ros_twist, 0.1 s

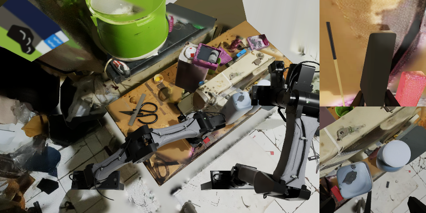R 277 -355 313, 51 0 -86, -1 -100 0, 92. L 180 -138 22, 1 -3 -100, 63 -77 3, 27. Camera -74 31 1054, 38 -1 -93, 0 -100 1

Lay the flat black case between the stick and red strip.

right_twist: {linear: {x: 0.000, y: 0.000, z: 0.000}, angular: {x: 0.00, y: 0.00, z: 0.00}}
right_gripper: {position: 0.092}
left_twist: {linear: {x: 0.001, y: 0.002, z: -0.003}, angular: {x: 0.00, y: 0.00, z: 0.00}}
left_gripper: {position: 0.000}
